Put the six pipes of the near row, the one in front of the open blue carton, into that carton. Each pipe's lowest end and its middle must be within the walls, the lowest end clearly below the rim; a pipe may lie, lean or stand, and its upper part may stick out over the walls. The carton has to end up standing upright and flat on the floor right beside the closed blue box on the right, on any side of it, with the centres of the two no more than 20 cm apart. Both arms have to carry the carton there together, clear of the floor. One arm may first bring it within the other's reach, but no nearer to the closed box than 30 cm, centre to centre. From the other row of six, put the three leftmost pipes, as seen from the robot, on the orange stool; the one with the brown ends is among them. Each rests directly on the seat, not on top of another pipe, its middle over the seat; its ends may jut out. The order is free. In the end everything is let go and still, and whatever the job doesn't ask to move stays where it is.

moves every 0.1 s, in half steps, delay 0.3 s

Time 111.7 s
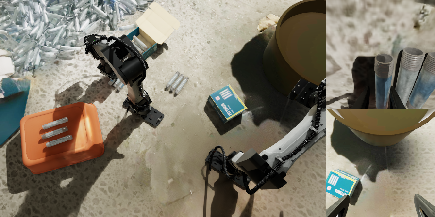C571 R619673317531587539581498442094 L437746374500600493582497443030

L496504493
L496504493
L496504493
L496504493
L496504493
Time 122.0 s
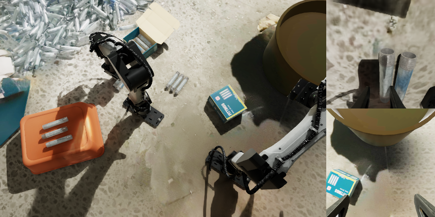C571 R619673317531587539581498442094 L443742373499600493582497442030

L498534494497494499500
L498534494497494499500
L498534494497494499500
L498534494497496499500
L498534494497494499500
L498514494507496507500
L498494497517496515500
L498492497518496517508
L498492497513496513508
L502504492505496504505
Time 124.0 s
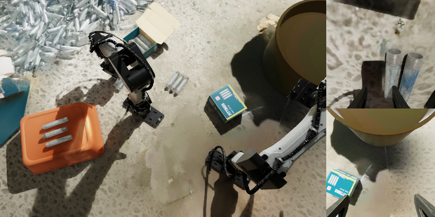C571 R619673317531587539581498442094 L441741374496600497582502442038

L512538482491496494500
L512538482491496494500
L512540482491496494500
L512540482491496494500
L512540482491496494500
L506516487496496498500
L500492493502498503500
L503482491507498507500
L507474488512498511500
L513478484511498509500
L519492478506498506500
L519510478496498498500
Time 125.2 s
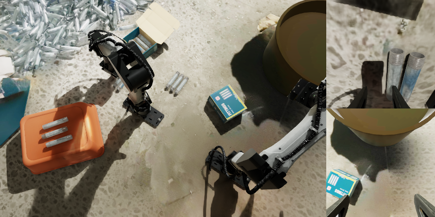C571 R619673317531587539581498442094 L440739375494600499582505442038

L517520479491498494500
L516526480489498491500
L516528480486498490500
L514530481486498490500
L515528483486498490500
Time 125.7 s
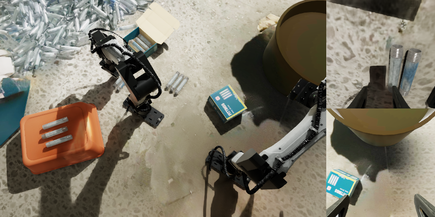C571 R619673317531587539581498442094 L440736375489599505581512443038

L512522485490498492500
L512516485491498494500
L510512486494498494500
L511512488494498494500
L511512488494498494500
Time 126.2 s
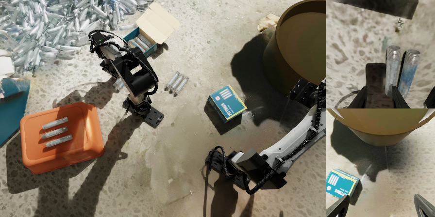C571 R619673317531587539581498442094 L441739374492600501582507443038

L511512488495498496500
L511512488495498496500
L511512488494498494500
L511512488494498494500
L511512488494498494500
L511512488492498496500
L511512488492498496500
L511512488494498494500
L510510486495498496500
L510510486495498496500
L511510488495498496500
L511510488495498496500
L511510488495498496500
L511510488495498496500
L511510488495498496500
L511510488495498496500
L510510486495498496500
L510510486495498496500
L510510486495498496500
L511510488495498496500
L511516488491498494506
L509518489490498492506
L510524486487498492500
L508524487487498492500
L509520489487498492500
L508520490489498491500
L506518494490498492500
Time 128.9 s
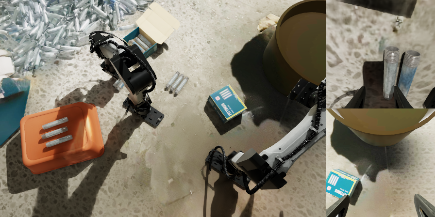C571 R619673317531587539581498442094 L441741374495600497582503442043

L502516496490498492500
L500514500491498494500
L499512503491498494500
L499512503491498494500
L498514501491498494500
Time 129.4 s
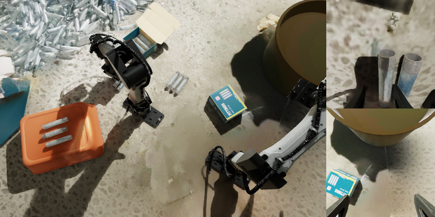C571 R619673317531587539581498442094 L442745372499600491582495443043

L500510500492498496500
L503510498495498496500
L503510498495498496500
L502510496
L502510496
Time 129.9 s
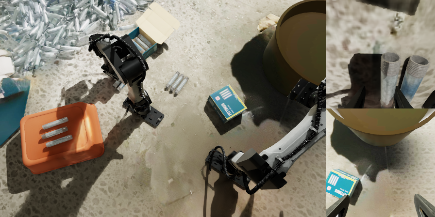C571 R619673317531587539581498442094 L442746373502599487582491443043

L503510498
L503510498
L503510498
L507510496496498498465
L508510494496498498465
L502488496506498506483
L501466497518498512490
L493428504533498524490
L484398513544500533490
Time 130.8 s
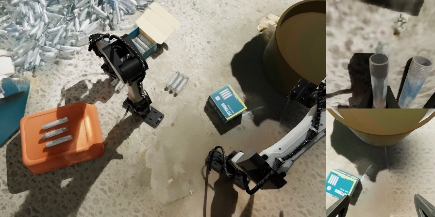C571 R619673317531587539581498442094 L442746373501599488582492443020

L495386532546486529490
L511388541544474519490
L537424559534452497490
L557452578531436482490
L569480581522420468490
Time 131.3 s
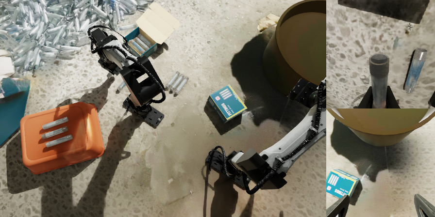C571 R619673317531587539581498442094 L439730377482597514582522447020

L569494581515408461490
L567494585512400461490
L567490585512396463490
L568490587511396466490
L568490584508396466490
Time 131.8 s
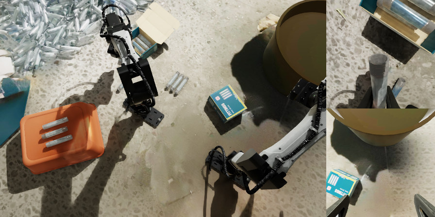C571 R619673317531587539581498442094 L451723393486597521596518480020

L570494583507396467490
L570494583506396469490
L560524568496410476490
L550552553485424481490
L528570524478448488490
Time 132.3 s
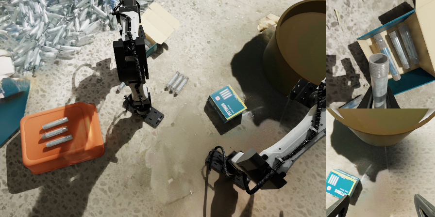C571 R619673317531587539581498442094 L464723411493598520593500536020

L516570509476468492490
L508552502481482496490
L508540504486490497490
L508532504489494498490
L507530500487496499490
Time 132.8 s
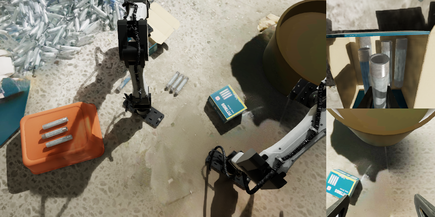C571 R619673317531587539581498442094 L471735418495600506575500566020

L507522503492496498490
L507510503494496499490
L507502503
L507502503
L507502503
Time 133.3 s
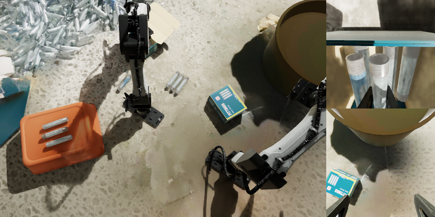C571 R619673317531587539581498442094 L471741418495600499573504568020

L507502503
L507502503
L507502503
L506502501
L506502501
L506502501
L506502501
L506502501
L506502498
L505502497
L505502497
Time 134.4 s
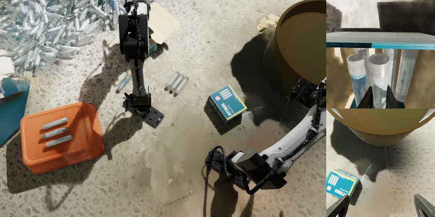C571 R619673317531587539581498442094 L471741419495600499572504569020

L505502497
L505502497
L505502497
L505502497
L505502497
L503502498
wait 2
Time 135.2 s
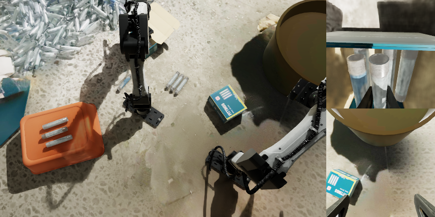C571 R619673317531587539581498442094 L471741419495600498572505569020

hold
L503502501499502498514
L503502501499502498510
L502502499500502500507
hold
hold
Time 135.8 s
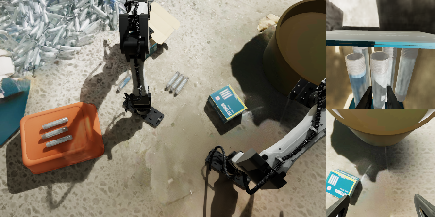C571 R619673317531587539581498442094 L472741419495600498572505569027

hold
L499480498507500500500
L500458500514500500500
L498416501532500501500
L499374503546500501500
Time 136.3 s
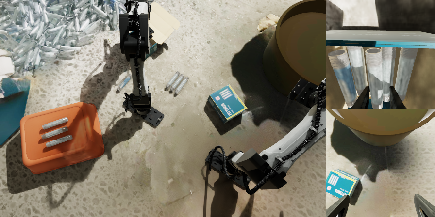C571 R619673317531587539581498442094 L472741419496600498572505569031

L485372474548520504500
L472392447541538511500
L456446412524562522500
L443478401514578529500
L437494395512588540500
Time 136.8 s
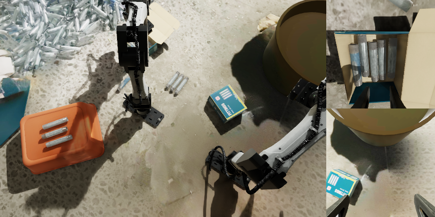C571 R619673317531587539581498442094 L472724417496598518575492566030

L439492401514596546500
L441486407520602559500
L437486410522606569500
L436488408518604584500
L433490407511600596500
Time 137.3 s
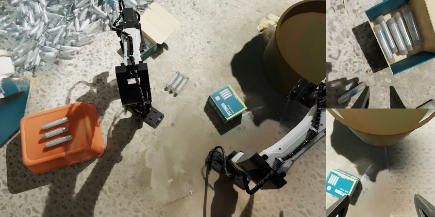C571 R619673317531587539581498442094 L463720394491596528596501526030

L438518414498588598500
L438550414484572595500
L457582440460552551500
L471592464445532511500
L484572491445520486500
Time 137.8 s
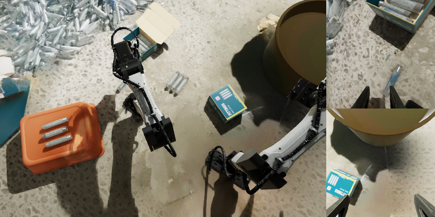C571 R619673317531587539581498442094 L453721373470582549586546477030

L487556499455508480500
L482518509483502492500
L477490520
L477480523512500511500
L479480519512502511500
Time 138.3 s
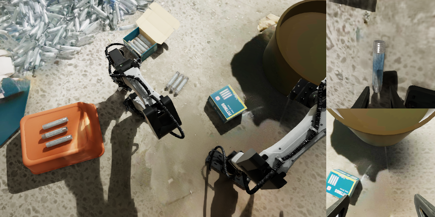C571 R619673317531587539581498442094 L451739363480596519581527447030

L481482518512502511500
L481482518512502511500
L481482518512500511500
L481482518511500509500
L481482515511500509500
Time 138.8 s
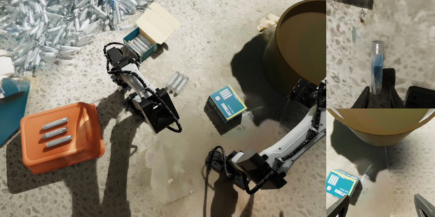C571 R619673317531587539581498442094 L451739363481597516581525447030

L482482517511500509500
L482482517511500509500
L481484515511500509500
L481484515511500509500
L482484517511500509500
L482484517511500509500
L482484517511500509500
L482484517511500509500
L482484517511500509500
L482484517511500509500
L484486513508500509500
L488488511507500507500
L493494504
L494496502
L496498501
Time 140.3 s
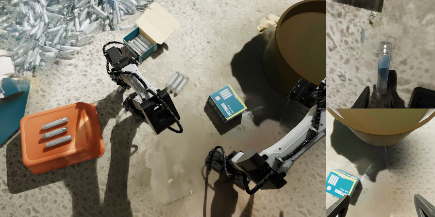C571 R619673317531587539581498442094 L449738365478595520580529448030

L496498501
hold
L503510501486504493509
L507522503473506485509
L507528500467506479505
L508536494467504479500
L506530494472502483500
